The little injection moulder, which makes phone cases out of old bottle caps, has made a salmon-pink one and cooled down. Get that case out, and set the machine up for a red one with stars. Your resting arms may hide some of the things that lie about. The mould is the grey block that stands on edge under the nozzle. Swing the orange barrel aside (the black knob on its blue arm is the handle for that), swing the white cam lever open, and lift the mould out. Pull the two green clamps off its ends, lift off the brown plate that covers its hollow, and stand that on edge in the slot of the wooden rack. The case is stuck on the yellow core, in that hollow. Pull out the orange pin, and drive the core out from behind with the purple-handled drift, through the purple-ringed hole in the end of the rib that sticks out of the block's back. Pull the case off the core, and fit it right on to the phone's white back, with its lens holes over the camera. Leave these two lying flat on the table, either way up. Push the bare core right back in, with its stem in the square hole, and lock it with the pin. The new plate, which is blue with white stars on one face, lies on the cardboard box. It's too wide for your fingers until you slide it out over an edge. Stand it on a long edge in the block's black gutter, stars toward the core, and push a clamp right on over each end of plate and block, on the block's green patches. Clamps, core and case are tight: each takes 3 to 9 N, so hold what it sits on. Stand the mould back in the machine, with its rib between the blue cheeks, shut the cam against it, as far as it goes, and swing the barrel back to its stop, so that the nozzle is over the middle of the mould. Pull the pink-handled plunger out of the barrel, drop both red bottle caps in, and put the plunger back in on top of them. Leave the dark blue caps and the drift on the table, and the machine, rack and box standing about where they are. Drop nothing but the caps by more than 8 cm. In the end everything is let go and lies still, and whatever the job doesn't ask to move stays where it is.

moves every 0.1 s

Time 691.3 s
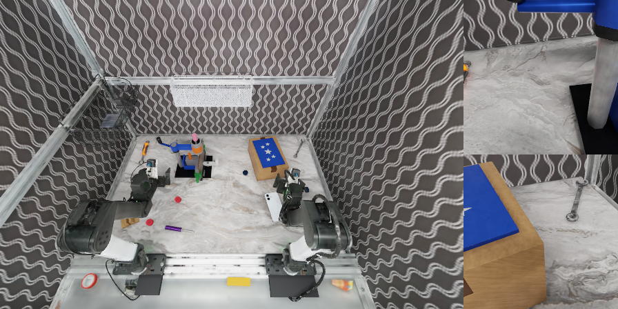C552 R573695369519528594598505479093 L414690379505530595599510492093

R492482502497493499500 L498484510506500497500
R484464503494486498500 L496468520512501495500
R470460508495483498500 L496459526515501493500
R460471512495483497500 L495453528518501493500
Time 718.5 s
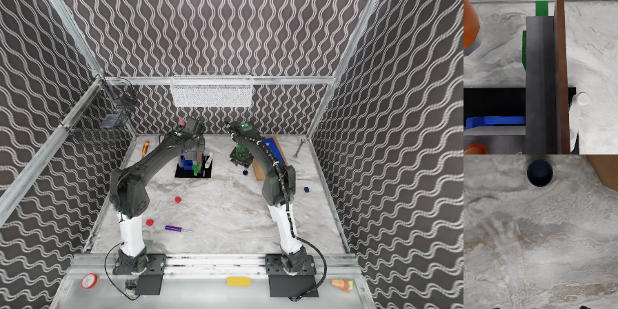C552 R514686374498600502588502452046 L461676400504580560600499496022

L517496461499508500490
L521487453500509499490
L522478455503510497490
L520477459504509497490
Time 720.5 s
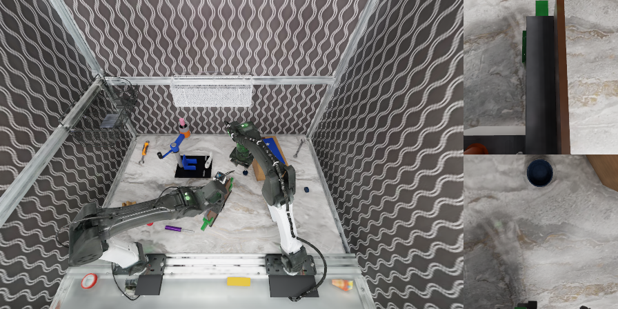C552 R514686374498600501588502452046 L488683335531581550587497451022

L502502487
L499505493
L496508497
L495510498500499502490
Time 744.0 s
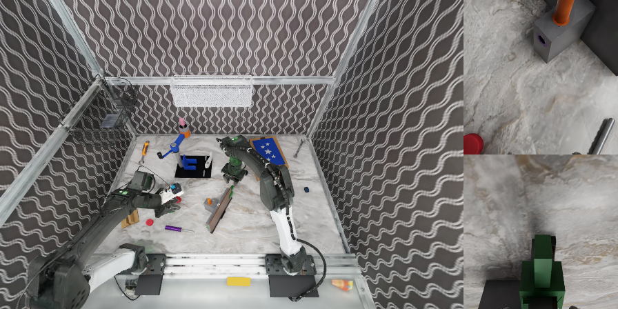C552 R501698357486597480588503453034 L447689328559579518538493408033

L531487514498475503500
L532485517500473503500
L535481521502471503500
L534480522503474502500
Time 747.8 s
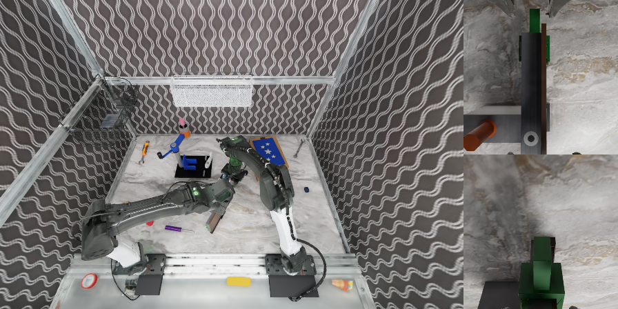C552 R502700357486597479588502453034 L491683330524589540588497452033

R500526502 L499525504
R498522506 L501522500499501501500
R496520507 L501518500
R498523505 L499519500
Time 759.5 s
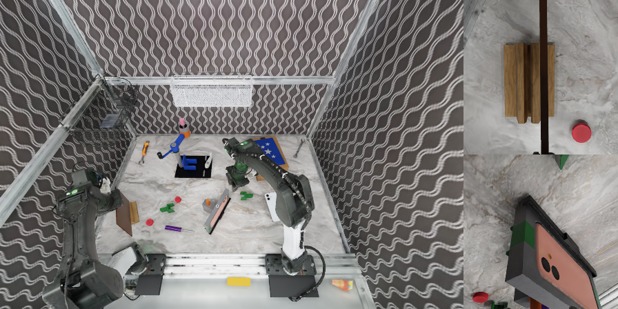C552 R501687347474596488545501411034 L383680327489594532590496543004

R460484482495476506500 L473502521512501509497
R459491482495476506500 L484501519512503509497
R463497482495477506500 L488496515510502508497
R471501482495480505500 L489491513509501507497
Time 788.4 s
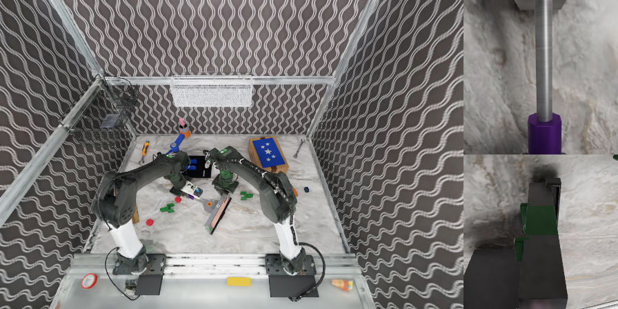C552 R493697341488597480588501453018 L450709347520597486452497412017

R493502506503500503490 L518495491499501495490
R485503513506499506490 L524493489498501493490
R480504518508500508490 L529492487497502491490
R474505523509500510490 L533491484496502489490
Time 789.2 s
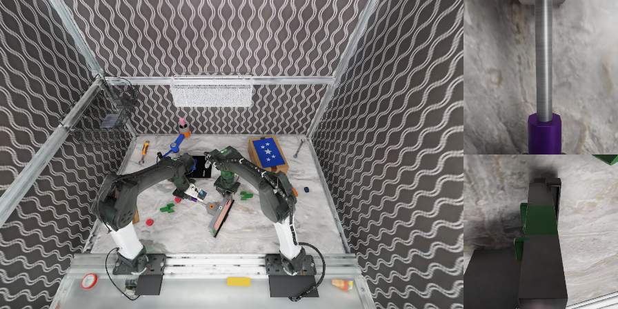C552 R496697339493597476589495455018 L454709344517598487453496412017

R469503526511502513490 L546491481497503487490
R467504526512502513490 L548492480497504486490
R465504527512502514490 L546493481496504485490
R463505528513502515490 L542493482495504485490
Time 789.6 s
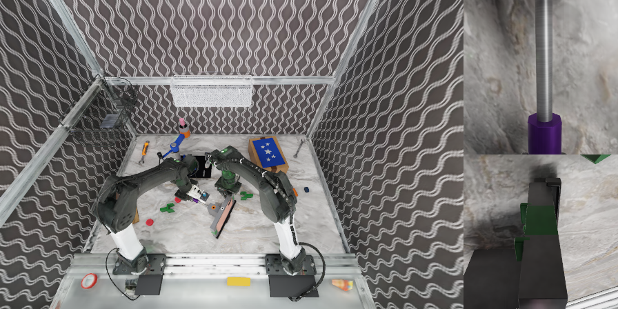C552 R497697338495596474589493455018 L455709343514598488454496411017

R462505529513503515490 L541494484495504484490
R461505530513503515490 L540494484495505484490
R461505530513503516490 L540494485495505484490
R461505530513503516490 L540494485495505484490
R461505530513503516490 L540494485495505484490
R461505530513503516490 L541494485495505484490
R467504525511503513490 L526495490495505485490
R474503521509503510490 L512496495495505487490
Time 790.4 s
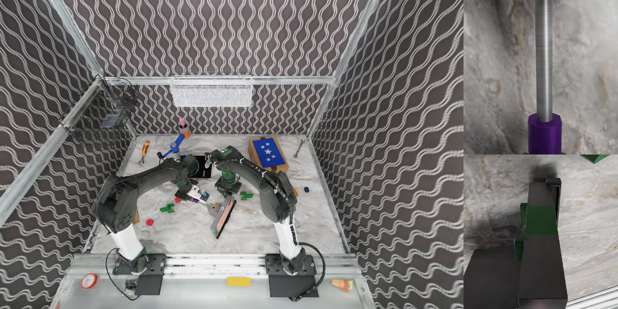C552 R497697338495596474589493456018 L455709342514598488454496411017

R474503520509503510490 L511496495495505487490
R479502517508503508490 L503497503496504489490
R485500512506503506490 L496499509497504492490
R490499508504503504490 L494500508497504495490
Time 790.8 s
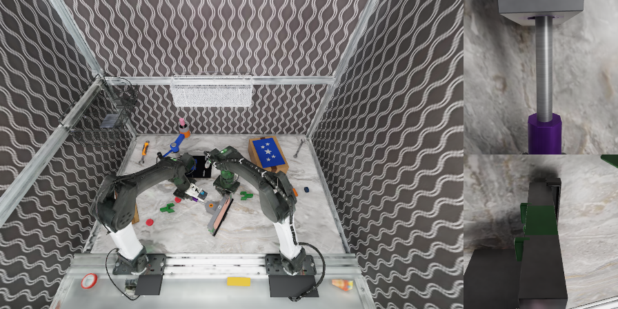C552 R494697341490597478589499454018 L454708344520597487453498412017

R493499506503503502490 L491500508498503496490
R496498503 L487500507499502497490
R498498502 L486499506500502498490
R499498502 L485500506
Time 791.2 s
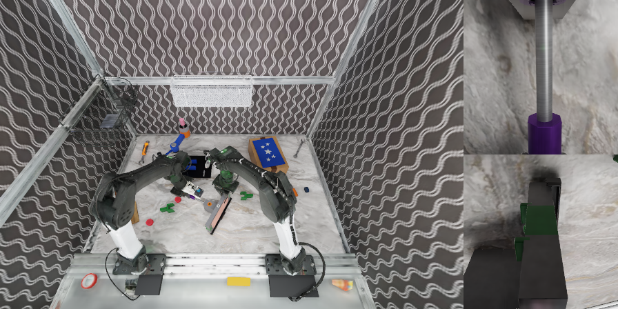C552 R493698342488597479588501453018 L451708347522597487453499412017

R500498501 L487500505499501500490
R500498501 L489500505
R500498501 L490501505
R500498501 L490501506
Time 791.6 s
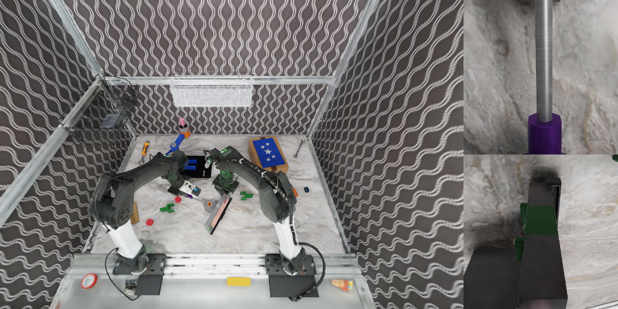C552 R493698342488597479588500452018 L448708348522597488453499412017

R500498501 L490501507500501501490
R500498501 L489502507
R500498501 L492502505
R500498501 L493502504
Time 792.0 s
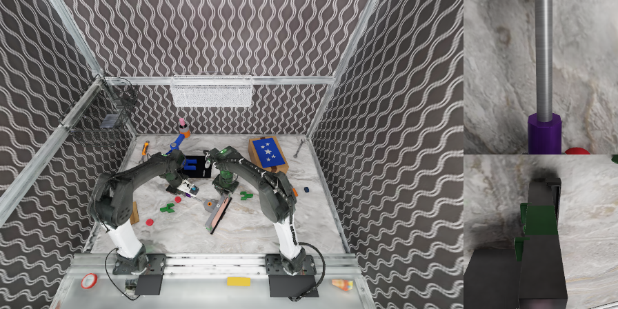C552 R493698342489597480588500452018 L446708349522597488453500412017

L495502503
L496502503
L496502503
L496502503
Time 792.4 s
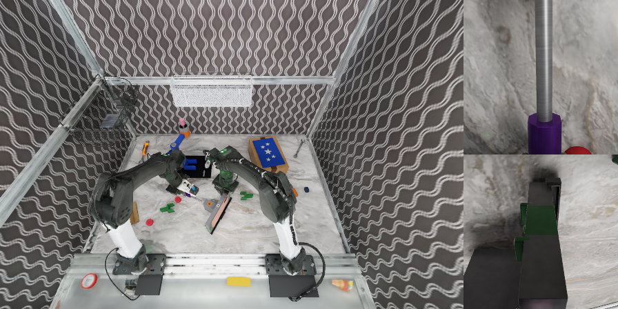C552 R493697342489597480588500452018 L446708349522597488453500412017

L496502502
L496502501
L497501500
hold
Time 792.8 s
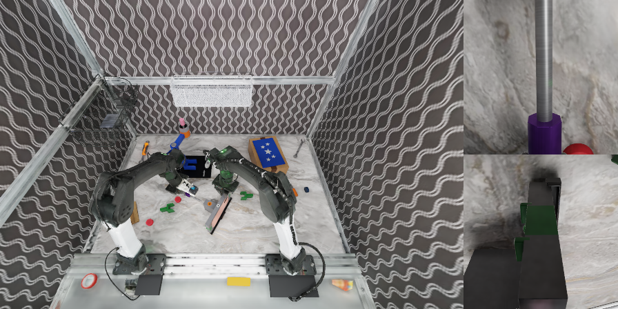C552 R493697342489597480588500452018 L445708350522597487452499412017

hold
hold
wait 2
L506501498
L512502496
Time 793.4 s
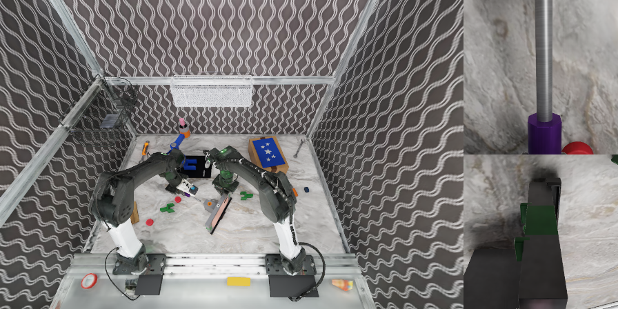C552 R493697342489597480588500452018 L445708350521597487452499412017

L516502494500500499490
L517503493
L514503495
L509503496
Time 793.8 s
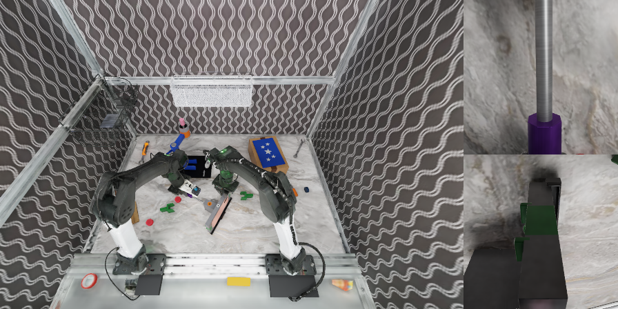C552 R493697342489597480588500452018 L448708349521597487451499413017

L506503497
L505503497
L505503496
L505502496
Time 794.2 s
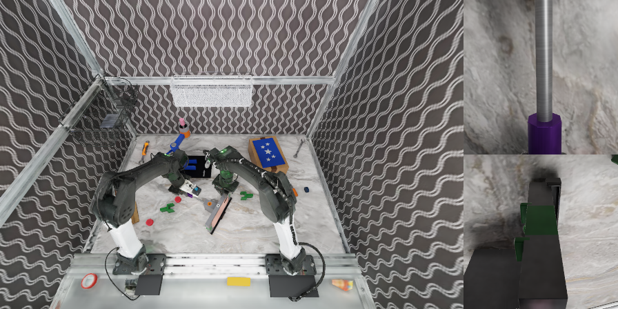C552 R493697342489597480588500452018 L449709349521597487452499412017

L508502495
L510500495
L513498494499500497490
L514497493499500496490
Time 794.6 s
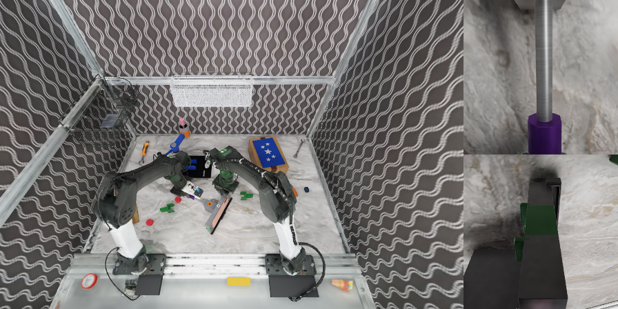C552 R493697342489597480588499452018 L451709347521597487452498412017

R489500507503499505490 L521495488497500493490
R478501515507499510490 L529492484495501489490
R469502521509499513490 L535490480494502487490
R460502527512499517490 L541487477493503484490
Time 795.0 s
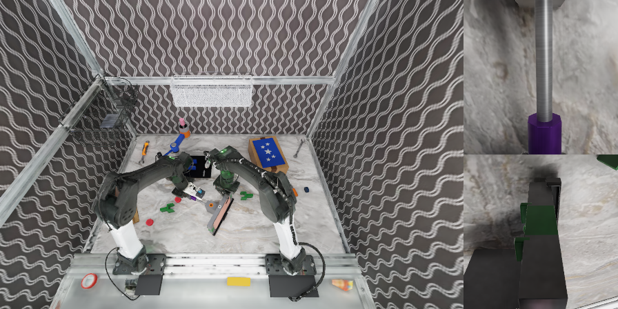C552 R495697341492597478588497453018 L453710346520597486453497412017

R459502528512500517490 L544487477494503484490
R459502528512500518490 L546487477494503485490
R457503529512501518490 L549487477495503485490
R455503531513501519490 L550487477496503484490
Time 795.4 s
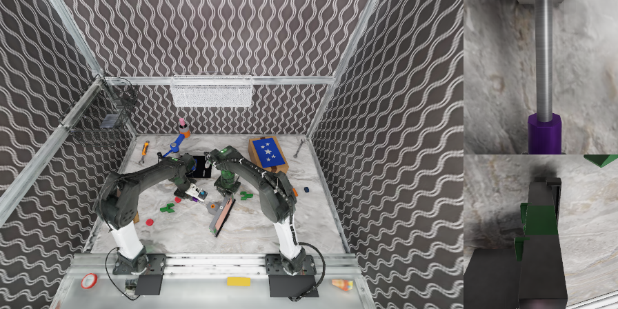C552 R497697339495597476589493454018 L455710344518597485453495412017

R453504532514501520490 L552486477496504484490
R451504534514502521490 L553486477496504483490
R448505536515502522490 L550486479496505482490
R447505536515502523490 L548485480496505481490
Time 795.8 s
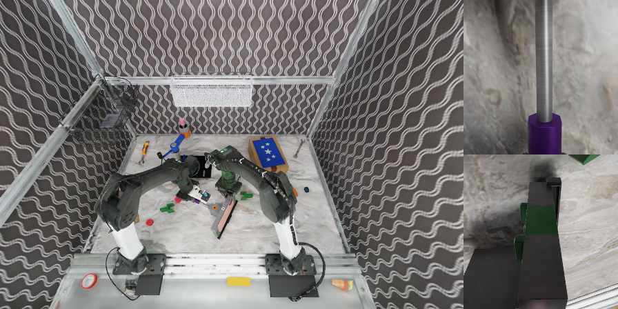C552 R499696338498597474589490456018 L457710342516598486454494411017

R445505538516503523490 L546485481495505481490
R445506538516503524490 L545485482495505481490
R444506538516503524490 L545485482496506481490
R444506538516503524490 L545485482496506480490
R445506538516503524490 L545485482496506480490
R444506538516503524490 L545485482495506480490
R445506538516503524490 L545485482495506480490
R444506538516503524490 L545485482495506480490
R444506538516503524490 L545485482495506480490
R444506538516503524490 L545485482495506480490
R453505532513503520490 L531486487496506483490
R462505526511504516490 L517488493496506485490
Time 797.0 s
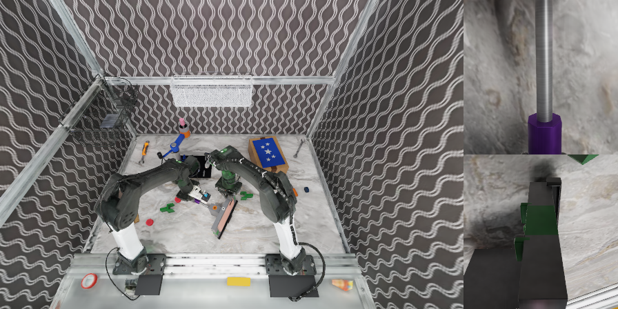C552 R499696338498597474589490456018 L457710342516598486455494411017

R464505525510504515490 L514488494496506485490
R472504519507504512490 L505490502497505487490
R481503512504504508490 L498492507497504488490
R485503509503504506490 L502492505497504489490
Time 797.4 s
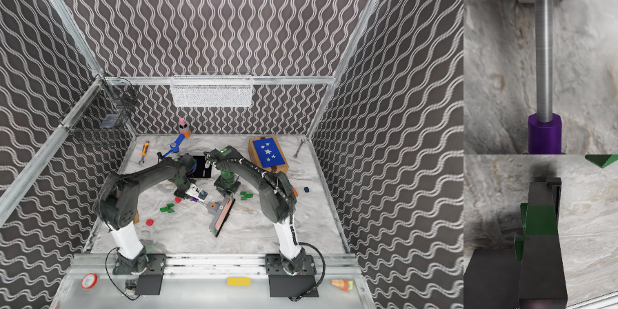C552 R496696340494597478589495455018 L454710345519597486453497412017

R488503507502503505490 L497493506498503492490
R489503506501503505490 L494493505499503494490
R490502504501502505490 L491494505500502496490
R491502503500502504490 L489495506500501497490
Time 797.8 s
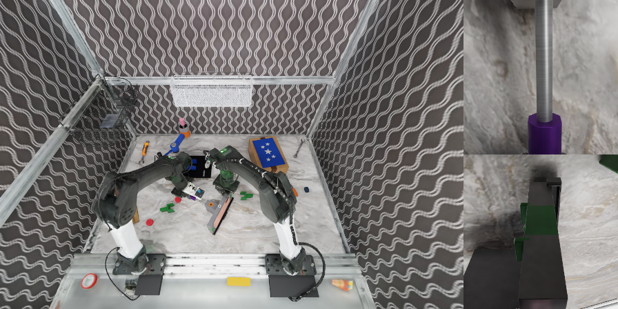C552 R494697342491598480589498454018 L452710346522597486452498412017

R493502501500502503490 L489495507
R496502500 L490496507
R498502499 L491496506500501499490
R499502498 L492496506
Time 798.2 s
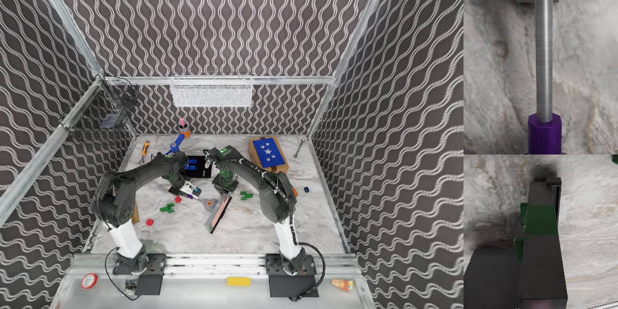C552 R493697342488597481588501452018 L449710348522597486453498412017

R501502498 L492497506
R501502498 L491497507501501500490
R501502498 L492498506
R501502498 L495497504
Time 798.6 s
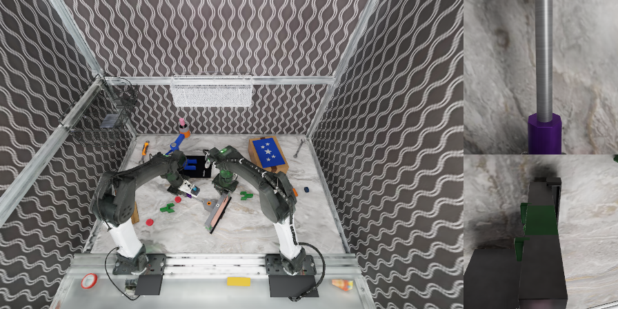C552 R492697342488597481588501452018 L447710349522597487453499412017

R502502498 L496497503
R501502498 L496497503
R502502498 L496497503
R501502499 L496497503
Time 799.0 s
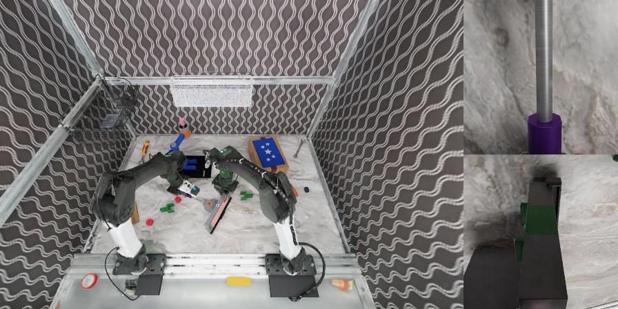C552 R493697342489597480588501452018 L447709349522597487453499412017

L497497503
L498498502
hold
hold
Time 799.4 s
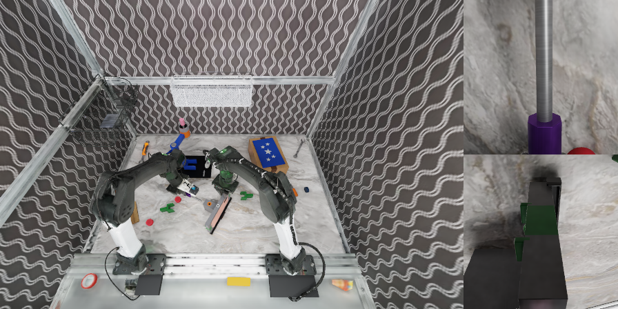C552 R493697342489597480588500452018 L446709350522597487452499412017

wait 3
L504501499
L507500498
L509500497
L510500496
L512500495
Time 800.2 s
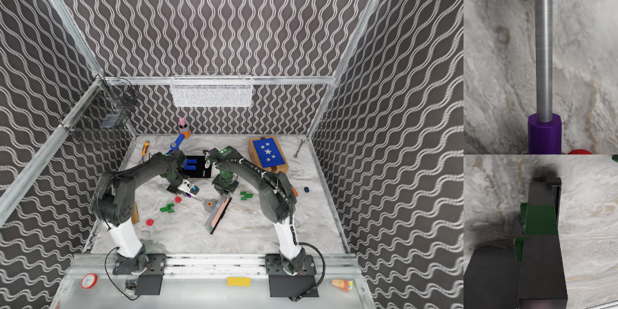C552 R493697342489597480588500452018 L447709349522597487452499412017

L513500495
L511500495
L508500497
L506500498
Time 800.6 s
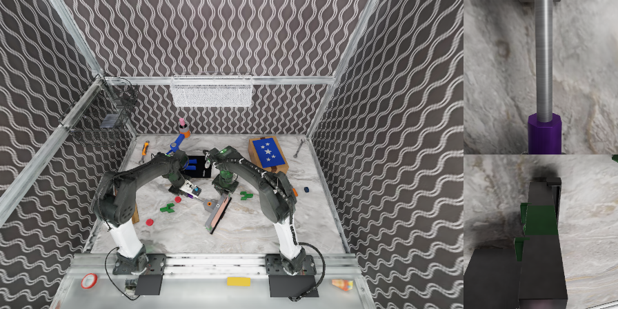C552 R493697342489597480588500452018 L449709348521597486452498412017

L505500499
L505500499
L505500499
L505500499
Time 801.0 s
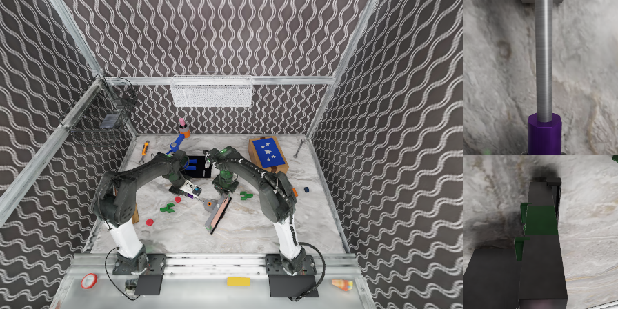C552 R493697342489597480588500452018 L449709348521597486452498412017

L504500498
L502500498
hold
L500497500
